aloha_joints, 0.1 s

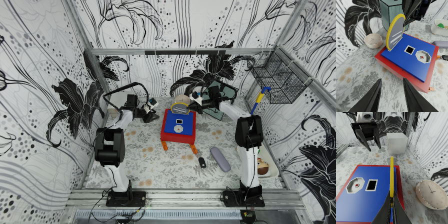R joints 13 129 108 -29 -58 -47, 494 -49 177, 14 90 -41, 99 -15 2, 6. L joints -2 105 79 -28 48 44, 440 166 171, 37 -73 -57, -89 -45 1, 41. Camera -137 80 901, 63 1 -77, 0 -100 -1
[-0.037, 1.841, 1.381, -0.490, 0.833, 0.765, 0.44, 0.228, 2.253, 1.877, -0.513, -1.014, -0.816, 0.06]

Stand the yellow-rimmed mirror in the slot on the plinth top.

[-0.037, 1.841, 1.381, -0.490, 0.833, 0.765, 0.42, 0.228, 2.252, 1.877, -0.515, -1.013, -0.817, 0.00]
